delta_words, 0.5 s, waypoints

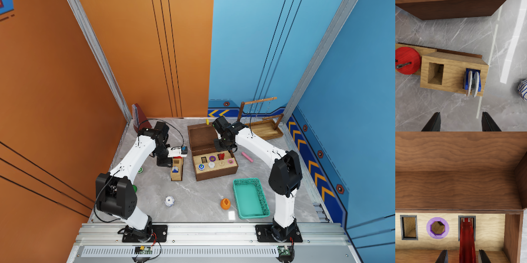R 125 745 514, -8 94 32, 98 1 22, 30. L -145 727 416, 22 97 6, 15 3 -99, 41. Camera 879, -1 76 65, 100 1 0

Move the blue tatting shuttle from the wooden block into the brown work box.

R right 6 up 15 near 7 tipnear 1 tipright 1 close 1 L right 10 down 16 near 9 tipnear 1 cw 8 tipright 2 close 1
